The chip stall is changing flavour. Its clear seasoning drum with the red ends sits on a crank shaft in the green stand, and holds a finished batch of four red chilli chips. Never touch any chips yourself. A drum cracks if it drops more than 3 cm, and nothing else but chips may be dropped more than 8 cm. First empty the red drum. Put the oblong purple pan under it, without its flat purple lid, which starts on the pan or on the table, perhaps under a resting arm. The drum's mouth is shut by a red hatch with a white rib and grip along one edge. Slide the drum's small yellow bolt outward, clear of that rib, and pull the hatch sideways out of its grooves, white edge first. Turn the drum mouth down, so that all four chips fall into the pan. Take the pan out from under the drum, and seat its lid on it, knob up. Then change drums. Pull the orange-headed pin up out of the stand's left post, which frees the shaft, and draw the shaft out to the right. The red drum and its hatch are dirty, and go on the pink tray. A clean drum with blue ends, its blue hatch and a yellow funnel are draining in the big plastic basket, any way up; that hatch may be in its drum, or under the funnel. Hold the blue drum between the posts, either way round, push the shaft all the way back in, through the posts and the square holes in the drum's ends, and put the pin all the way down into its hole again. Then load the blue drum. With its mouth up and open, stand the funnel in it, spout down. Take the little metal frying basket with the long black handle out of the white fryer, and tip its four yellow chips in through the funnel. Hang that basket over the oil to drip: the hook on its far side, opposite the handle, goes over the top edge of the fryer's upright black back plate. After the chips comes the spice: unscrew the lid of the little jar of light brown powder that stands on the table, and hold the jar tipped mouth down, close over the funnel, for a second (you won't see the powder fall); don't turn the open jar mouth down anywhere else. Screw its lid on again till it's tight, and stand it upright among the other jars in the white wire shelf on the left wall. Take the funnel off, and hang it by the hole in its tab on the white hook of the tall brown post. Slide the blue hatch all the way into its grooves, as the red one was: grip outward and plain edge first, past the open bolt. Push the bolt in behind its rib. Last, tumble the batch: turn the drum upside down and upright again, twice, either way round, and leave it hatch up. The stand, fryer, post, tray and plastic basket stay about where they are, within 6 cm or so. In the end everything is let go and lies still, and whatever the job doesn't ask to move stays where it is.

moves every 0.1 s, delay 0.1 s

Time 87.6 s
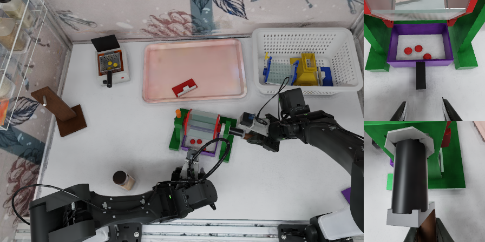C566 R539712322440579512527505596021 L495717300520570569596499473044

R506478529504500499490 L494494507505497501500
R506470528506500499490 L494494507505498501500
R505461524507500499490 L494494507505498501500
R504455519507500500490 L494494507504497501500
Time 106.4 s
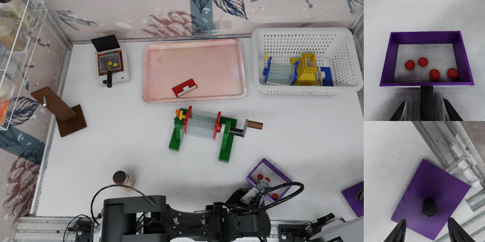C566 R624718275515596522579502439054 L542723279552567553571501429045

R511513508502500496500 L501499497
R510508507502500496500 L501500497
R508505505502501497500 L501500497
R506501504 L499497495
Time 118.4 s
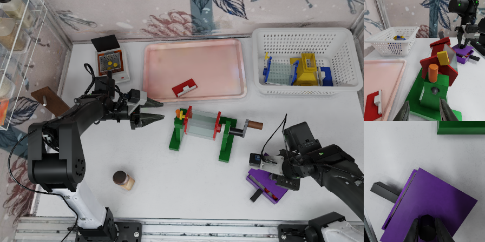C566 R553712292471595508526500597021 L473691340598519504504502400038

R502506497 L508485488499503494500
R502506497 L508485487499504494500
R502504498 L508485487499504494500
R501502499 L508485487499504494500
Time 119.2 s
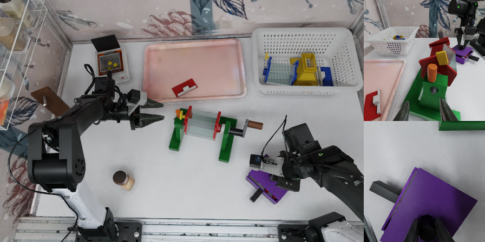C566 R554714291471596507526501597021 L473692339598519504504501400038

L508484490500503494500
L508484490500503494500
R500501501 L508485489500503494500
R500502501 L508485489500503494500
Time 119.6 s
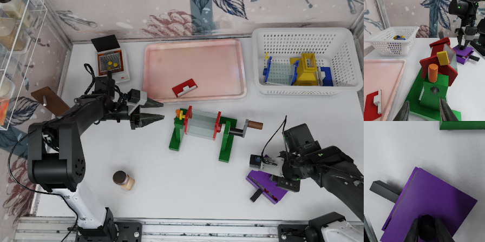C566 R554714291471596507526501597021 L473692339598519504504502400038

R500503500 L508485488499504494500
R500505500 L508485487499504494500
R500506500 L508485488499503494500
R500506501 L508485490500503494500
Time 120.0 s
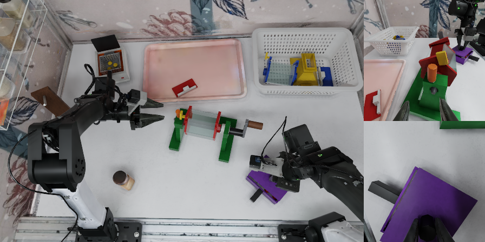C566 R554715291471596507526501597021 L473692339598519504504501400038

R500506500 L508485490500503494500
R500507500 L508485488499503494500
R500507500 L508485488499503494500
R500507500 L508485488499503494500
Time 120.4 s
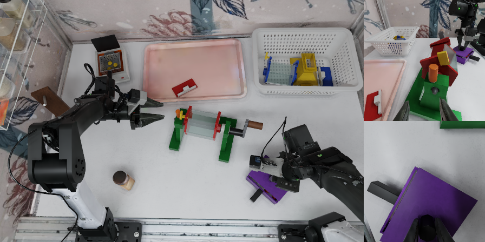C566 R554715291471596507526501597021 L473691340598519504504502400037

R500507500 L508485488499504495500
R500507500 L508485487499504495500
R500507500 L508485488500504494500
R500507500 L508485490500503494500
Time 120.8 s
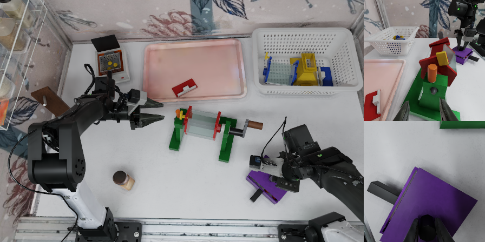C566 R554715291471596507526501597021 L473691339598519504504501400037

R500507500 L508485491500503494500
R500507500 L508485490500503494500
R500507500 L508485489500503494500
R500507500 L508485489500503494500
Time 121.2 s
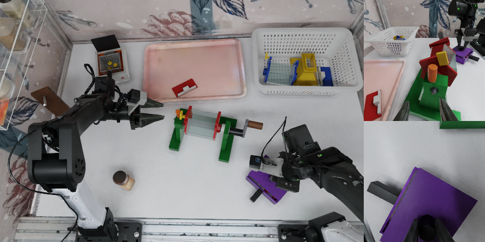C566 R554715291471595507526501597021 L473691339598519504504502400037

R500507500 L508485489499503494500
R500507500 L508485488499503494500
R500507500 L508485488499503494500
R500507500 L508486488499503494500
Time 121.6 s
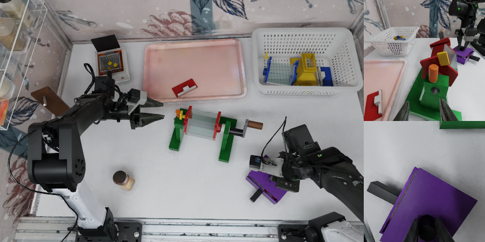C566 R554715291471595507526501597021 L473691340598519504504502400037

R500507500 L508486487499504494500
R500507500 L508486487499504495500
R500507500 L508485487499503494500
R500507500 L508485490500503494500
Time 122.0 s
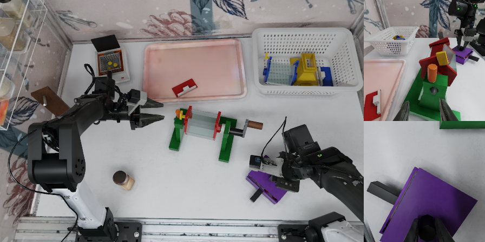C566 R554715291471595507526501597021 L473691339598519504504501400037

R500507500 L508485490500503494500
R500507500 L508485489500503494500
R500507500 L508485489500503494500
R500507500 L508485488499503495500
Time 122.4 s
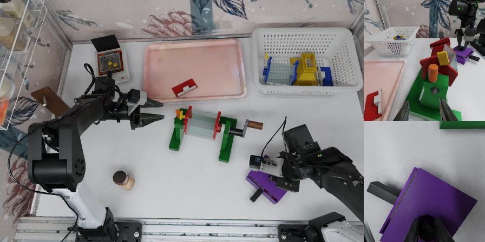C566 R554715291471595507526501597021 L473691339598519504504502400037

R500507500 L508485487499504495500
R500507500 L508485487499504494500
R500507500 L508485488499503494500
R500507500 L508484490500503494500
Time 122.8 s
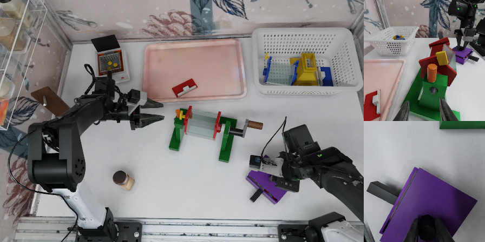C566 R554715291471595507526501597021 L473692339598519504504501400037

R500507500 L508484490500503494500
R500507500 L508485489500503494500
R500507500 L508485489500503494500
R500507500 L508485488500503495500
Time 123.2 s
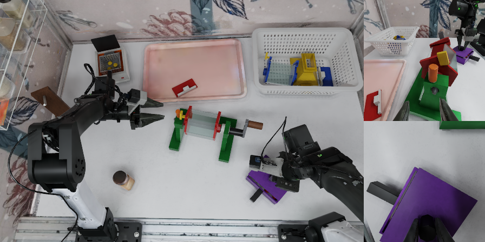C566 R554715291471595507526501597021 L473691340598519504504502400037

R500507500 L508485487499504495500
R500507500 L508485487499504494500
R500507500 L508485488499504494500
R500507500 L508485490500503494500
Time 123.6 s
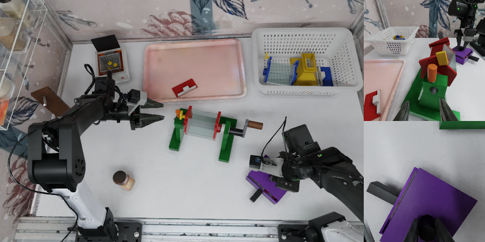C566 R554715291471595507526501597021 L473692339598519504504501400037

R500507500 L508484491500503494500
R500507500 L508485491500503494500
R500507500 L508485490500503494500
R500507500 L508485490500503494500
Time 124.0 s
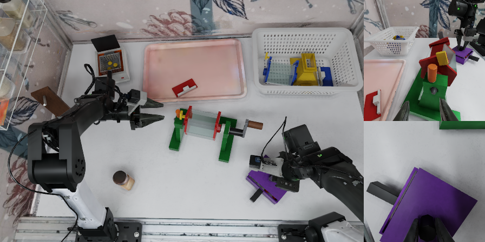C566 R554715291471595507526501597021 L473692339598519504504501400037

R500507499 L508485489500503495500
R500507499 L508485489499503494500
R500507499 L508485488499503494500
R501506500 L508485488499503494500
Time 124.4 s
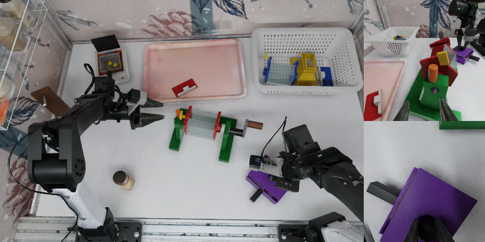C566 R554715291471595507526500597021 L473691339598519504504502400037

R501504500 L508485488500504495500
R501500501 L508485488500504495500
R502496502 L508485488499503495500
R502491503 L508485490500503494500
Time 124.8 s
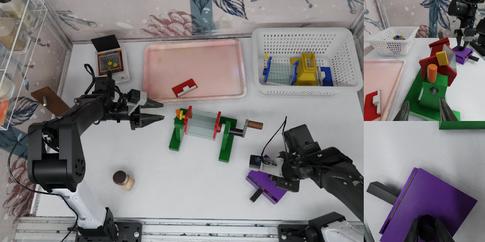C566 R554715291471595507526501597021 L473691339598519504504501400037

R502487504 L508485490500503494500
R501484505 L508485489500503494500
R501483505 L508485489500503495500
R501486504 L508485488499503495500
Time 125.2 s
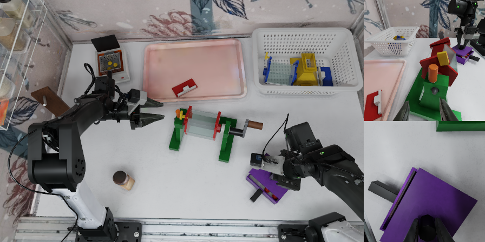C566 R554713292471595507526501597021 L473691340598519504504502400037

R501488503 L508485488499504494500
R501490503 L508485488499504495500
R500492503 L508485488499503495500
R500492504 L508485490500503494500
